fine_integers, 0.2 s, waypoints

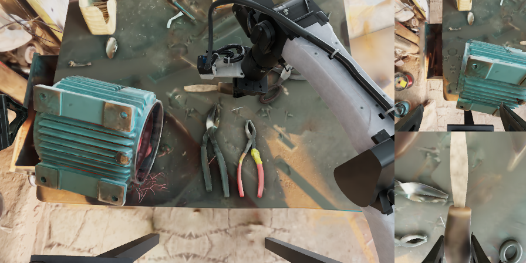R 435 -20 62, -2 26 -96, 100 0 -2, 30. L 278 354 306, 46 1 -89, -1 -100 -2, 92. Camera 155 52 658, 28 3 -96, 2 -100 -2
43544,-2022,6162,-20765,-20632,-2588,3042,27845,35444,30566,-30389,142,-7423,9177

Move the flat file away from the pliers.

43543,-2023,6161,-20765,-20632,-2587,0,27860,35436,30585,-30385,157,-7440,9180
